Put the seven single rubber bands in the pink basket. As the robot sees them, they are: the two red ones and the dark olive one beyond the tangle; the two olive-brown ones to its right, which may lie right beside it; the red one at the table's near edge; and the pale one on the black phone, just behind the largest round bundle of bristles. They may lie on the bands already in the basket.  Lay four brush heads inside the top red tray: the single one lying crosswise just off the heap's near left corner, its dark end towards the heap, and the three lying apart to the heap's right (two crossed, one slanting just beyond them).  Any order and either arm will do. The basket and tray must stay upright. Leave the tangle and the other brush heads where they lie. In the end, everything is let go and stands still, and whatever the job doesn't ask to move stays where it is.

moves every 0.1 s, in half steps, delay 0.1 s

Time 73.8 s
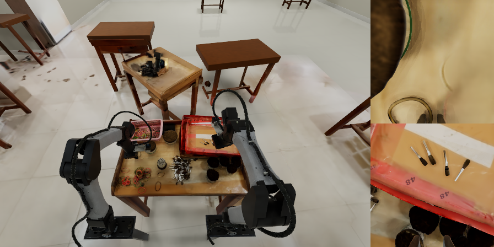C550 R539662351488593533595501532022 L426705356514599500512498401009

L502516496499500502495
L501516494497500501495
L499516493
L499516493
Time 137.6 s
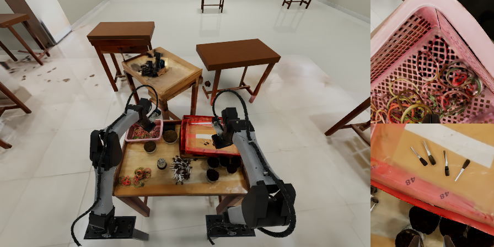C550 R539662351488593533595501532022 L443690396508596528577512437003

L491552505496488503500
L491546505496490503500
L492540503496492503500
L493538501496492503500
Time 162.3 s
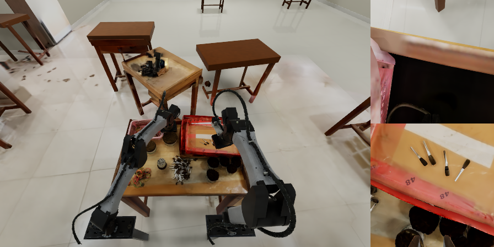C550 R539662351488593533595501532022 L469702405487591539598505520004

L499506497
L499506497
L499506497
L499506497
L499506497
L499506497
L499506497
L499506497
L501498498499500497500
L502488501501500498500
L507480499504500497500
L512472499504502495500
L520462496506504496500
L527450495507506495500
L537436491511508492500
L550420488513510491500
L554404490517510488500
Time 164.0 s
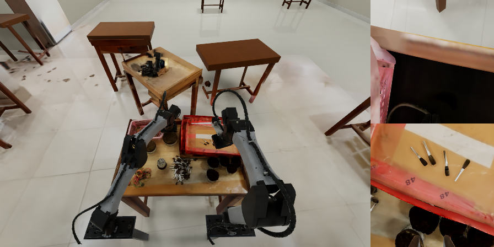C550 R539662351488593533595501532022 L469702404486591539598507519004

L557386496520510485500
L552366507527508482500
L542344518533506478500
L535348528535504477500
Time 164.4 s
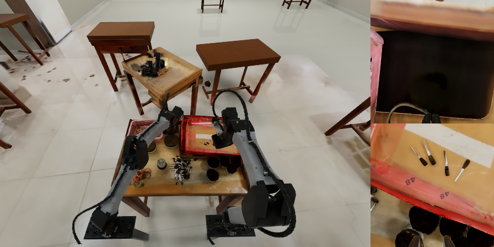C550 R539662351488593533595501532022 L472701399486593535598509515003

L529354536535502477500
L527366540535500479500
L527378540534500481500
L528378542536500480500
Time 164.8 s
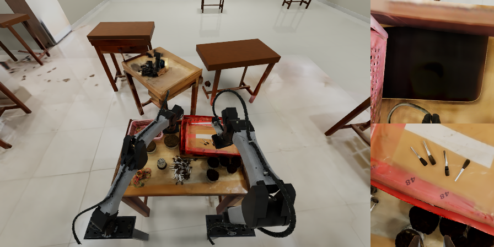C550 R539662351488593533595501532022 L473697397488593535599507514003

L528382544536500480500
L527386542534500481500
L523400535530500483500
L516430526521500488500
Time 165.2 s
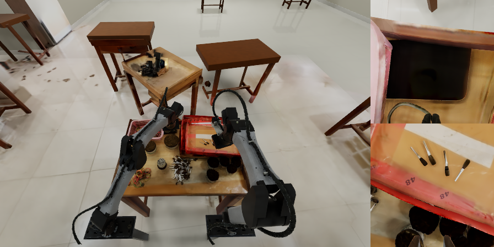C550 R539662351488593533595501532022 L475689401492590542599502515003

L509466513512500494500
L505496504
L500512500
L498514499
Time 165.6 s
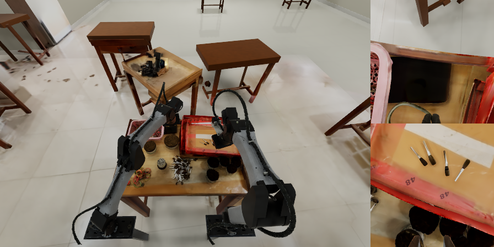C550 R539662351488593533595501532022 L477681403497587550599496514003

L498514499
L496514500
L496512498
L496512498
L496512498
L496512498
L498512499
L488496492496500500500
L479480488492500498500
L451474483488502497500
L431468478487504494500
L433464483491504491500
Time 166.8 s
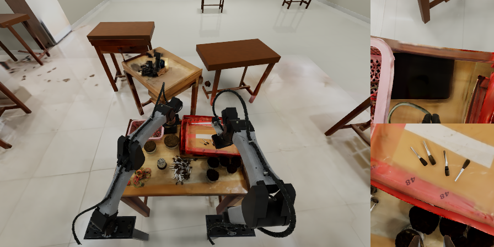C550 R539662351488593533595501532022 L475682401496589546599497514003

L430464493496504489500
L439474502502508487500
L445490498499510488500
L449508504497510488500
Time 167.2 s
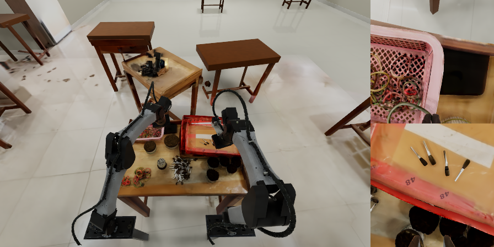C550 R539662351488593533595501532022 L461683399496592540599497517003

L454512513500510487500
L466510510502510487500
L478506509502510487500
L492496512504510487500
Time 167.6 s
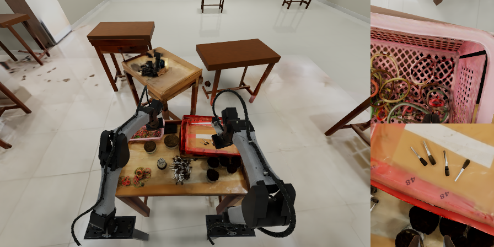C550 R539662351488593533595501532022 L452691399499594535598495517003

L496492513504510487500
L497494510503510490500
L497498507500508491500
L497502505497508492500
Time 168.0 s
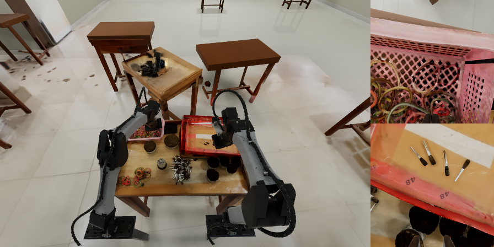C550 R539662351488593533595501532022 L451693400503594535599491515003

L498508504497506492500
L498514504495506491500
L498514504496506494500
L499520502494506495500
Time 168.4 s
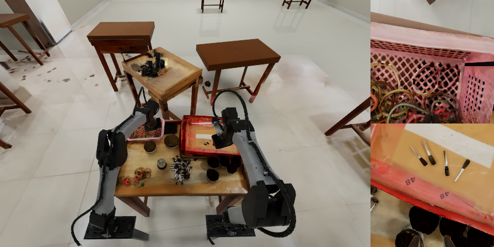C550 R539662351488593533595501532022 L450693401505593535598489514003

L499524502494506495500
L501520503494506495516
L500510504496506494516
L500502504498506495510
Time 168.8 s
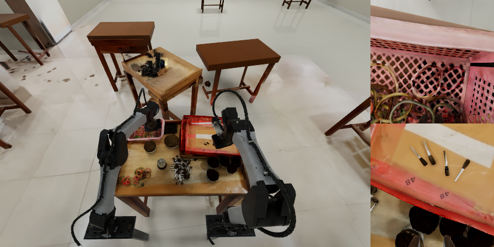C550 R539662351488593533595501532022 L450696401506594533598489514013

L500498504500504496500
L500498504500504496500
L500498504
L500498504
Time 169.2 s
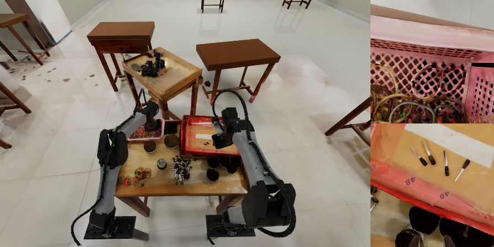C550 R539662351488593533595501532022 L450697401507594532598488513018

L500498504
hold
hold
hold
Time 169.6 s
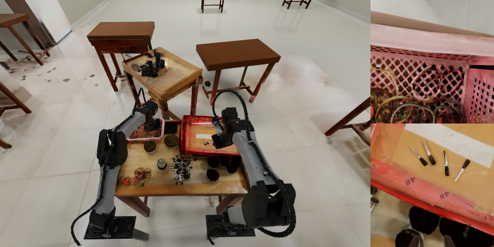C550 R539662351488593533595501532022 L450696401509594533598487512018

hold
hold
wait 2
L500476496501500503505
L501454489501500503505
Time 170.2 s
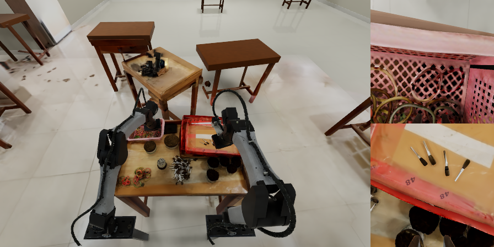C550 R539662351488593533595501532022 L450696401509594532598487512019

L507422472500500504500
L512396457501498507500
L524376432503498508500
L544358413507498508500
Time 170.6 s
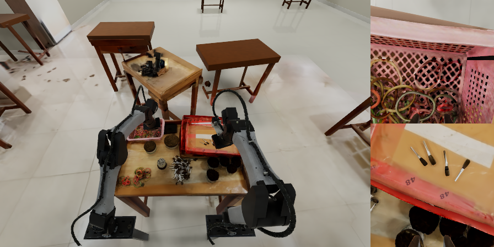C550 R539662351488593533595501532022 L450691399507595530599489512023

L536384429506496505500
L531424426505494504500
L525464425499490506500
L526478417496490509500
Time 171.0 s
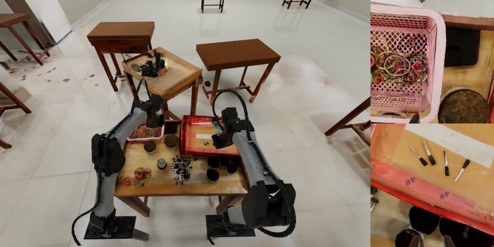C550 R539662351488593533595501532022 L460675389507594534599489509023

L518472440501490507500
L529470439505492504500
L530480432505492504500
L538490425506490505500
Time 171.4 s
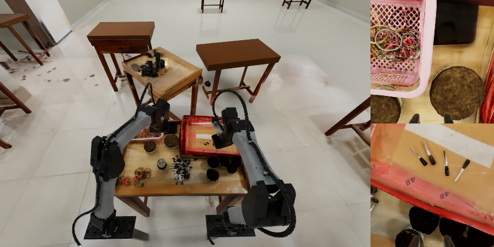C550 R539662351488593533595501532022 L465675380503595532599493510023

L530486446507492503500
L531498455508492502500
L526510459511490501500
L529524449510490503500
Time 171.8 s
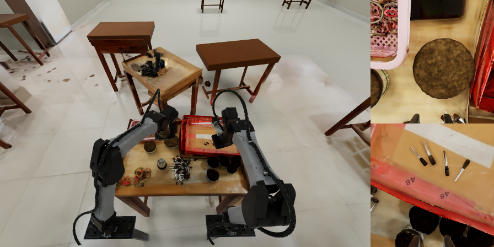C550 R539662351488593533595501532022 L472678371501595531599496509023

L522510464510490503500
L526516475511492501500
L519528485513490500500
L511542481510490503500
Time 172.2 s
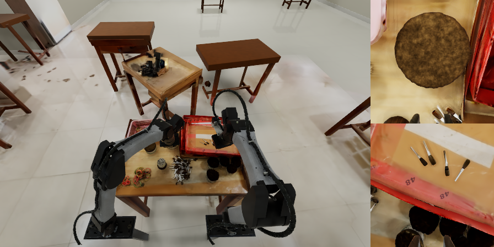C550 R539662351488593533595501532022 L478685364500595532599497510023

L506546487509490504500
L512538494510494503500
L505540498509494504500
L496542498505494507500
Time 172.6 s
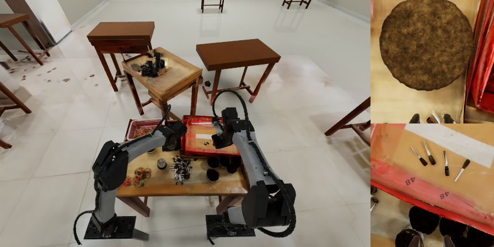C550 R539662351488593533595501532022 L480691363499594534599497511023

L495540497504494506500
L493534497504494506500
L493528497504494506500
L492528494503494508500
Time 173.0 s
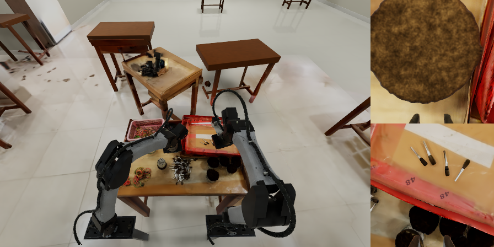C550 R539662351488593533595501532022 L480696364498593536599498512023

L492526494501496507500
L489526490501496507500
L488528492501496507500
L486524491501496507500
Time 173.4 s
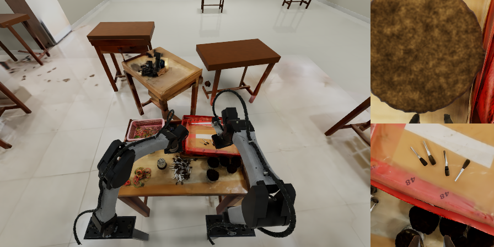C550 R539662351488593533595501532022 L481698364497593536599498513023

L489520490501496507500
L487516489501496507500
L487512489501496507500
L488512488499496506500
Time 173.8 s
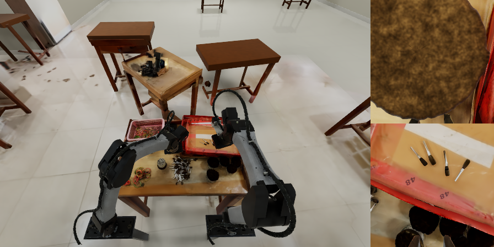C550 R539662351488593533595501532022 L481700365497593537599498513023

L486512487498496508500
L490510489499496506500
L493506492
L494504495
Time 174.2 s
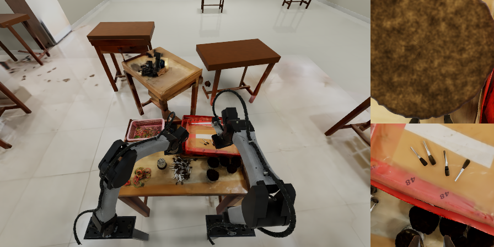C550 R539662351488593533595501532022 L480701364495593537599500514023

L495502497
L496500498
hold
hold
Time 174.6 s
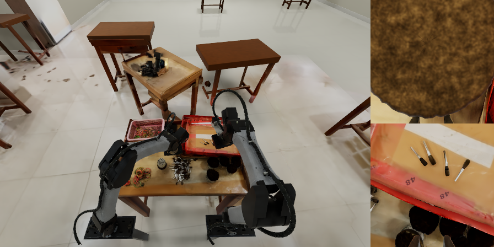C550 R539662351488593533595501532022 L479701363493593537599501515023

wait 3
L498500508
L497500516
L498500519
L500496522
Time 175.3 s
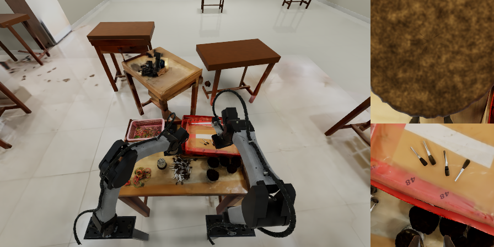C550 R539662351488593533595501532022 L479702363493593536599502515023

L501490529
L501486534
L501486536
L501490534
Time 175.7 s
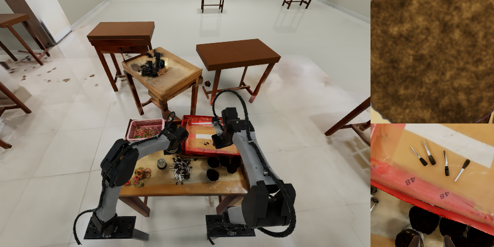C550 R539662351488593533595501532022 L478702366492593536599502516023

L501490534
L502490532
L502490528
L501490529
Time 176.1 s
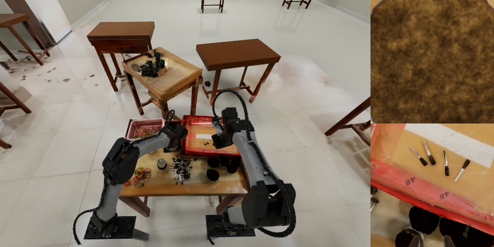C550 R539662351488593533595501532022 L478702369491593536599503516023

L503490530502504496500
L503490530502504496500
L504488529502504496500
L505488522503504495500
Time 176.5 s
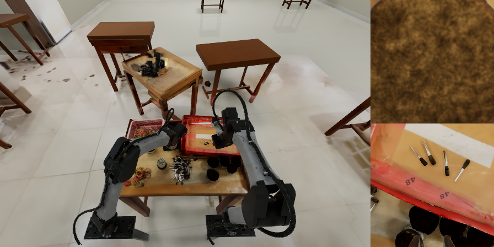C550 R539662351488593533595501532022 L477703371491593536599504516023

L507488517503504495500
L506488514503504495500
L506488514503504495500
L506488514503502495500
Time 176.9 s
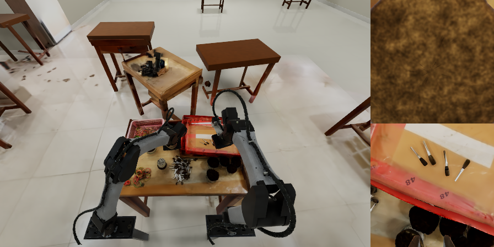C550 R539662351488593533595501532022 L477703372491593535599504515023

L506488514503502495500
L507490512
L507494508
L505498504
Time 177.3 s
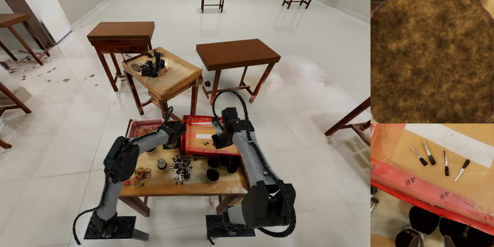C550 R539662351488593533595501532022 L477702373493593536599502514023

L505498503
L504498502
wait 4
L503490495500502500500
L504480487500506500500
L506456478502510501500
L505432471502512501500
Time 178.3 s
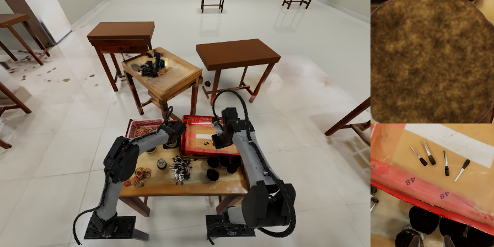C550 R539662351488593533595501532022 L478701374494593536599501514023

L499394471502514501500
L497364470503516499500
L472356484503516499500
L445366494500516500500
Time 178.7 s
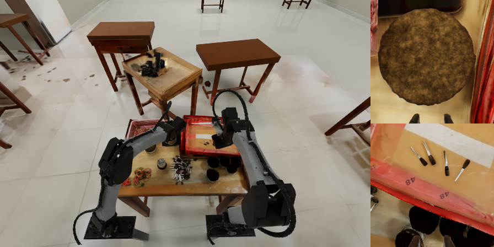C550 R539662351488593533595501532022 L478689372497592538600501508023

L422400496496516503500
L408426502494514504500
L416446500493514505500
L433450497496516505500
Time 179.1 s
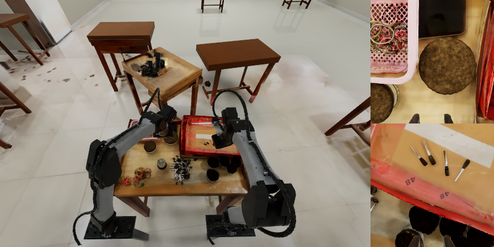C550 R539662351488593533595501532022 L468674375499592539600500503023

L449450495497516501500
L456448494500514500500
L462450495501510498500
L473456491501508498500
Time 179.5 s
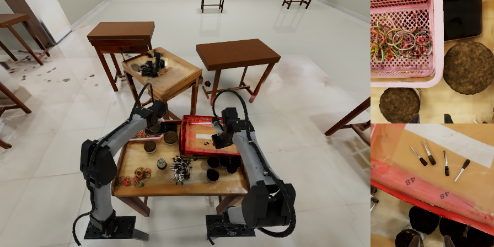C550 R539662351488593533595501532022 L459671377499593537600502498023

L480462490501508498500
L482464491501506498500
L480462490
L479462492
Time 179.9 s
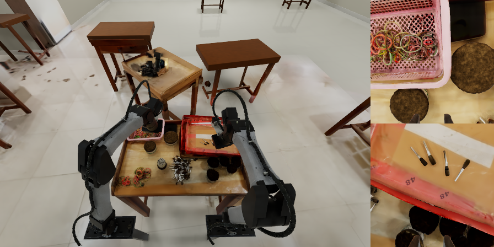C550 R539662351488593533595501532022 L456669378500593537600502495023

L479462492
L480462490504504497500
L482462491
L487466489
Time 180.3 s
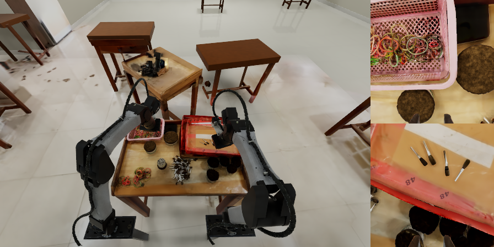C550 R539662351488593533595501532022 L454667379501593537600502494023

L493470488
L495472487
L497472488
L497472488
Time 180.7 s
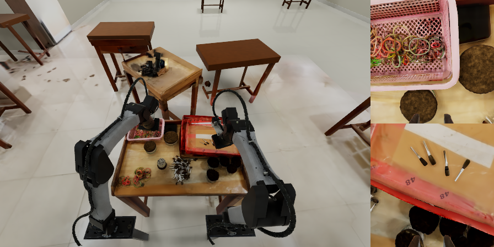C550 R539662351488593533595501532022 L453667380501593537600502494023

L495472487
L496474489
L497484492
L498498495
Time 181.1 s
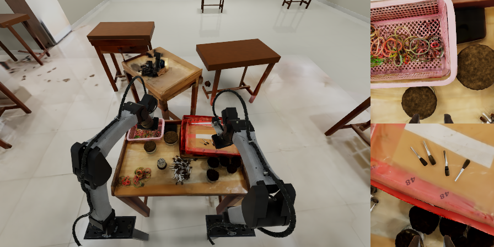C550 R539662351488593533595501532022 L453663378502592539600500493023

L498508499
L498508499
L500508500
L500508500
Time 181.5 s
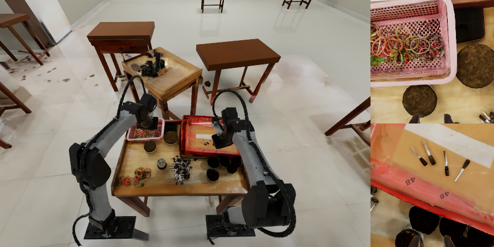C550 R539662351488593533595501532022 L452662378503592539600500493023

L500508500
L500508500
L500508500
L500508500
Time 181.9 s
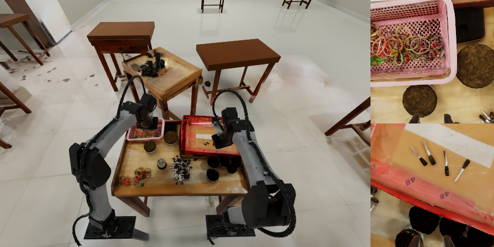C550 R539662351488593533595501532022 L452662378503592539600500493023

L500508500
L500508500
L500506500
L500506500
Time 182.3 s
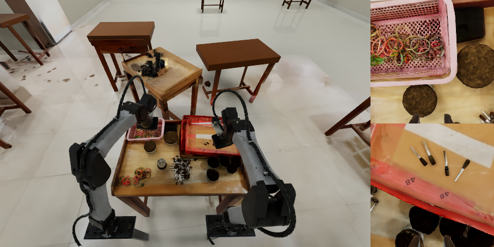C550 R539662351488593533595501532022 L452662378502592539600500493023

L502504501
L502504501
L502504501
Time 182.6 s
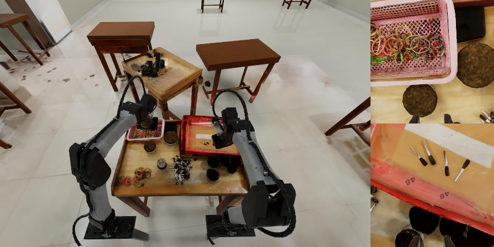C550 R539662351488593533595501532022 L452662378502592539600500493023

L502504501
hold
L501504503
done
